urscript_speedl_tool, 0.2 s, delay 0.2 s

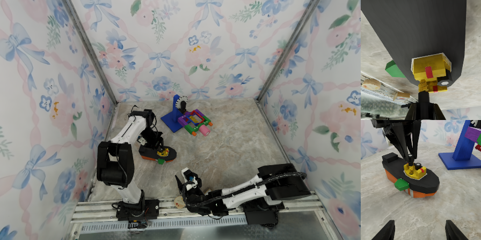R 14 732 242, -50 26 83, 85 0 52, 55. L -100 727 375, 40 90 -16, 38 -1 93, 17. Camera 859, 1 78 62, 100 -1 0

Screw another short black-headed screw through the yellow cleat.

speedl(in_tool([0.000, 0.000, 0.000, 0.00, 0.00, 0.00]), a=5) # right
rq_move(101) # right
speedl(in_tool([0.011, -0.003, 0.022, 0.00, 0.00, 0.00]), a=5) # left
rq_move(218) # left
